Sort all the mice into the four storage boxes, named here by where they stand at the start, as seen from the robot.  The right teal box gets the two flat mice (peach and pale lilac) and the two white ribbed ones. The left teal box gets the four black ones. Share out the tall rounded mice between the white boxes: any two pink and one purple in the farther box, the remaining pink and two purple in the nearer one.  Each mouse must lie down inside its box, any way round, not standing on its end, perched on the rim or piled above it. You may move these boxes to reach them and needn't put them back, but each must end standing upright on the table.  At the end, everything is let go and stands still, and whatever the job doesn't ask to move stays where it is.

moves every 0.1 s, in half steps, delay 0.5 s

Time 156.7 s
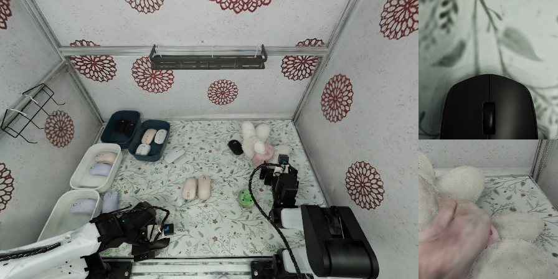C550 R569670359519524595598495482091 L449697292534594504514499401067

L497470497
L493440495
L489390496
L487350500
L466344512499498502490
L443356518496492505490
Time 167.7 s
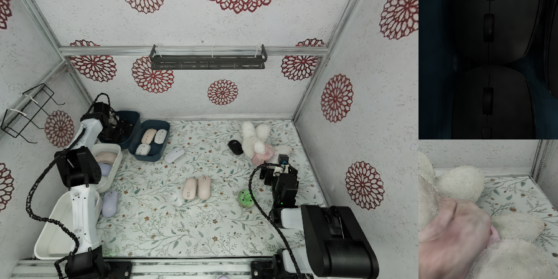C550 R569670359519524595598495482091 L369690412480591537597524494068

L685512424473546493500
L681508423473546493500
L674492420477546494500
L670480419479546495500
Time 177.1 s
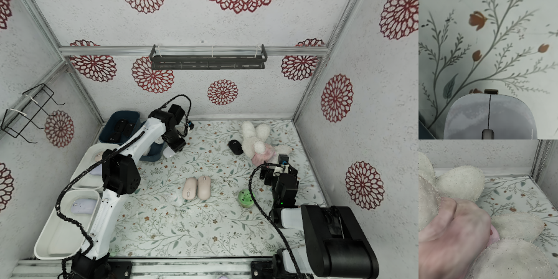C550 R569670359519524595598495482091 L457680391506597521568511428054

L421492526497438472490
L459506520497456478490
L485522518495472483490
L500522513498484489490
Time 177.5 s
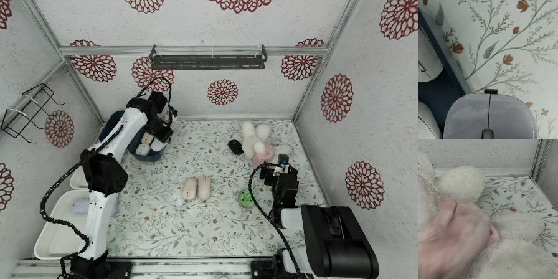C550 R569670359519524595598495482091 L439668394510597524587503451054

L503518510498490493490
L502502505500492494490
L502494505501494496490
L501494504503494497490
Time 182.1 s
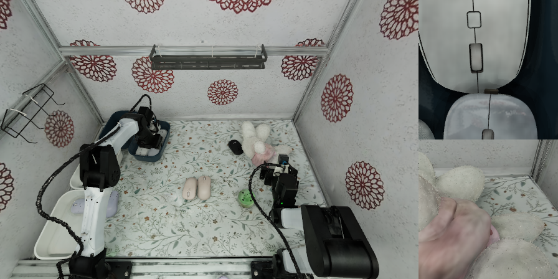C550 R569670359519524595598495482091 L430695398516597518597488480054

hold
hold
L498498499500500500514
L498498499500500500509
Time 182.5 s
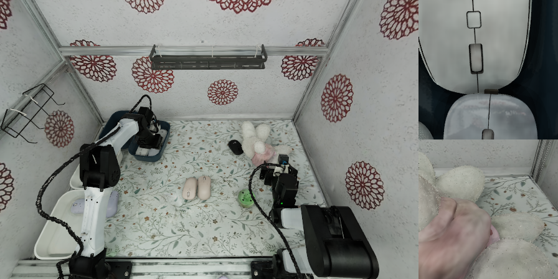C550 R569670359519524595598495482091 L430696398516597518597488481054

L498496499500500500506
L498496499
L498494499
L498494499
L498494499
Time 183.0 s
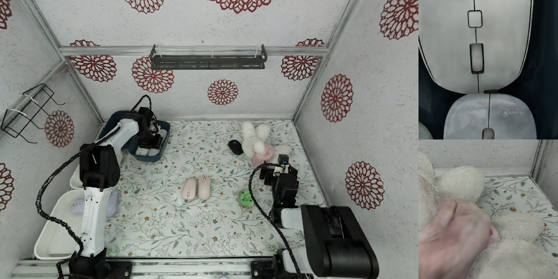C550 R569670359519524595598495482091 L430696398516597519597488481064

L498462499
L498430499
L497378490506500500500
L494342481513502498500
L507342437510500495511
L523336410513500492511
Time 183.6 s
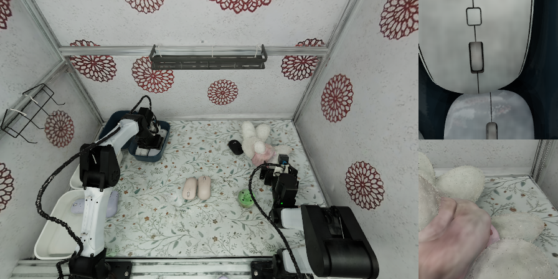C550 R569670359519524595598495482091 L430696398516597518597487481063

L550378375510498489507
L575422363508498484500
L596466358507498481500
L601482368507496479500
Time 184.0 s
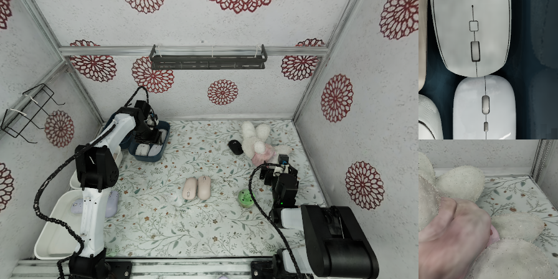C550 R569670359519524595598495482091 L430680397517596522597487481067

L596482375510492478500
L594474380512490477500
L594476382512488477500
L594482382510488476500
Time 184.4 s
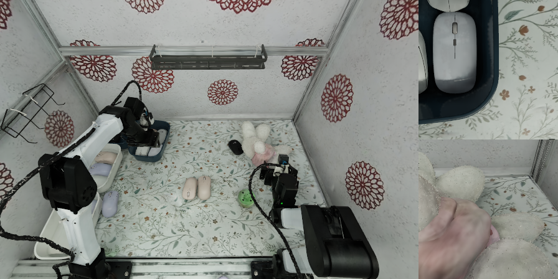C550 R569670359519524595598495482091 L438666372522595523597482482074

L582506404510486478500
L568526426508484482500
L544538471508484488500
L528540505510486491500
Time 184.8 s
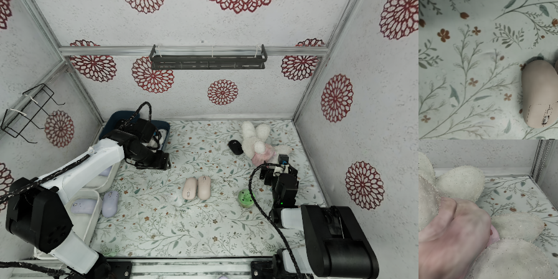C550 R569670359519524595598495482091 L453667347530592524595474482074

L516516527511488493500
L512502527512494496500
L509494524509496499500
L504496518508498501500
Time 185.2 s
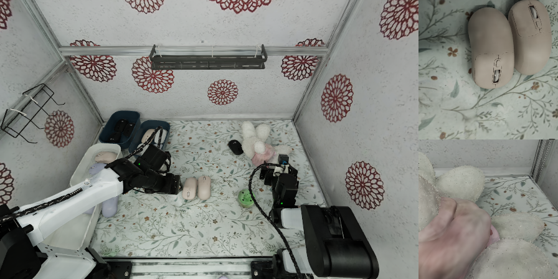C550 R569670359519524595598495482091 L464673328537590523593466484074

L502498513505498504500
L500500513505498504500
L499500510505498504500
L499500510505500504500
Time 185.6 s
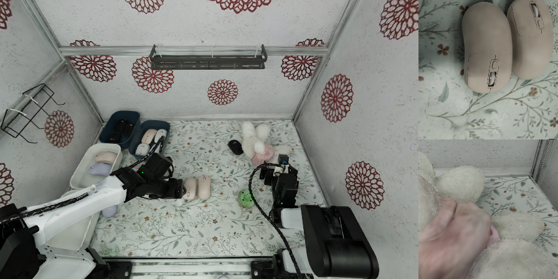C550 R569670359519524595598495482091 L466675330540588527592462487074

L499500510505500504500
L499502510504500506500
L499502510
L499502510
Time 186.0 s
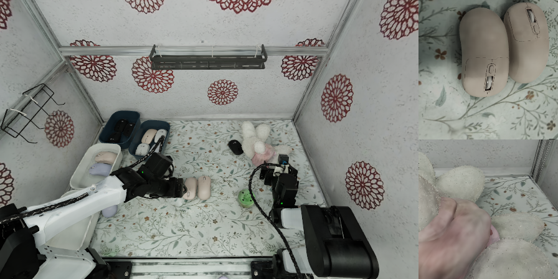C550 R569670359519524595598495482091 L466675330540587528592462487074

L499502510
L499502508
L499498508
L499494508
L502494507
L502494505
L502494505
L502494507
L502492507
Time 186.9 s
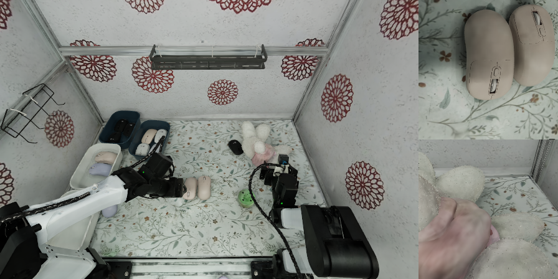C550 R569670359519524595598495482091 L466676331538588528592464488074

L502492505
L502494505
L502494505
L502492505
L512512519
L522532533
L533552545
L538554549
L532528541508502494500
L532520536511502493500
L531516532511502493500
L529526525508502496500
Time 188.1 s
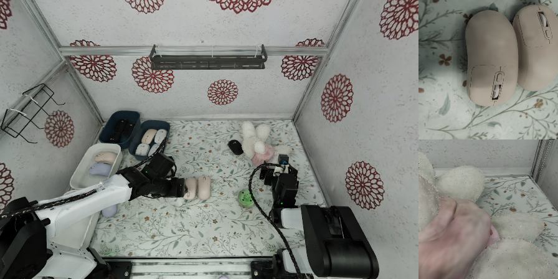C550 R569670359519524595598495482091 L467682333536589526593466489074

L523528519
L518522515
L517516512505502498500
L516514510
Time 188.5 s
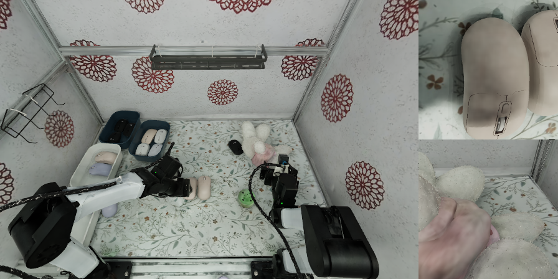C550 R569670359519524595598495482091 L471688337538589527593464488074

L513516506
L511518504
L511520504
L509518503
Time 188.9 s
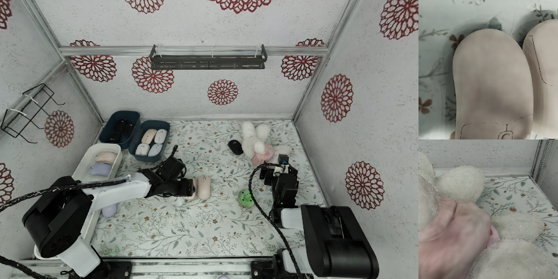C550 R569670359519524595598495482091 L473693339538588528593464487074

L506514502
L504508501
L502506501
L501506498
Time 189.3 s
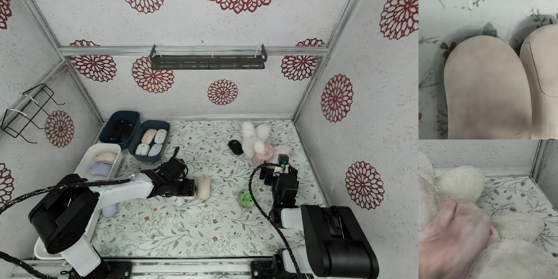C550 R569670359519524595598495482091 L475695340539588528592464486074

L501506498
L499506497
L501506498
L501506498
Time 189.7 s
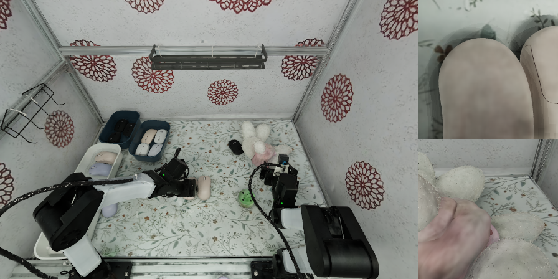C550 R569670359519524595598495482091 L476696341539587529592463486074

L501506498
L501506498
L499506497
L501506498
L501504498
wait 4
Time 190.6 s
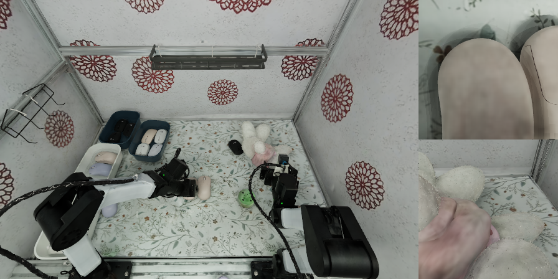C550 R569670359519524595598495482091 L476697341539588529592464486074

L498502499500500500471
L498502499500500500471
L498502499500500500484
L498502499500500500487
L498500499500500500487
L498500499500500500487
L486472497
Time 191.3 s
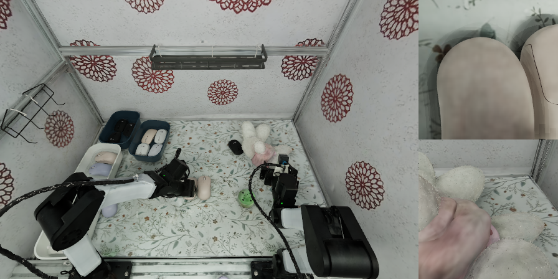C550 R569670359519524595598495482091 L476697340539588529592464486059

L476442496
L463392489
L460344488
L449318482505490498490
L438320470504478499490
L391378447498454506490
L350430437492430510490
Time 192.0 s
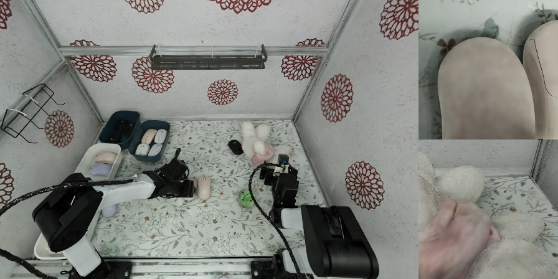C550 R569670359519524595598495482091 L473694338537589527593466488059

L322472438489414513490
L311496441488406515490
L312500445491404514490
L314500444492402512490
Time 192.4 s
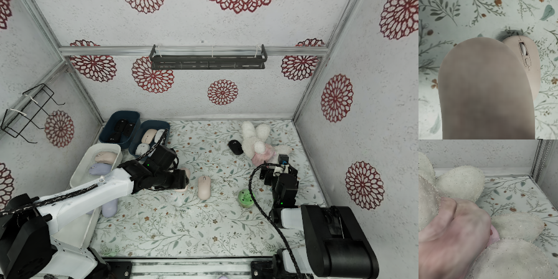C550 R569670359519524595598495482091 L467667336537586535593463493059

L315496442494402513490
L317496441492404512490
L319498437490406511490
L322500432488408511490
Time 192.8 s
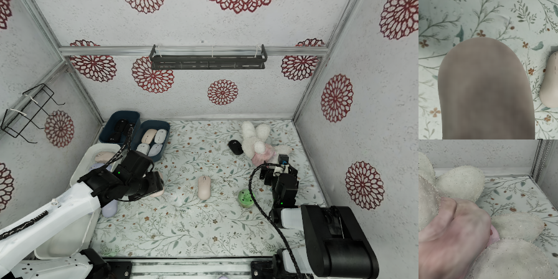C550 R569670359519524595598495482091 L441664328516589543589468534059

L328502430488412511490
L335504428486416510490
L355514435487428508490
L376522442487440506490
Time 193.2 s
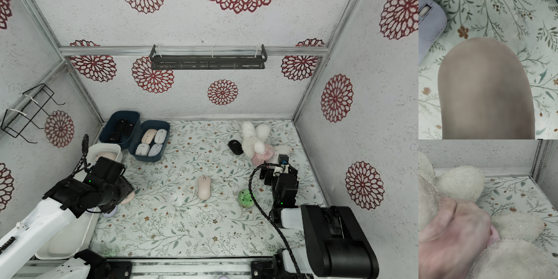C550 R569670359519524595598495482091 L413664321490590542561472574059

L419534459490464505490
L447538477494482504490
L473522493498496506490
L485504501
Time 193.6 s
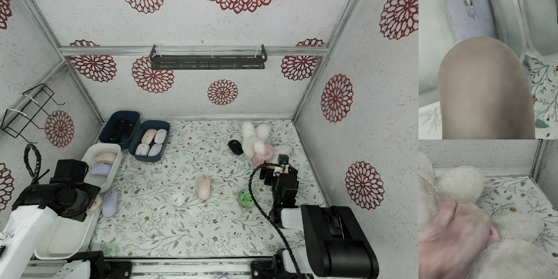C550 R569670359519524595598495482091 L386665312470592526516478596059

L489492502502502505490
L492490499
L493492495
L494492494
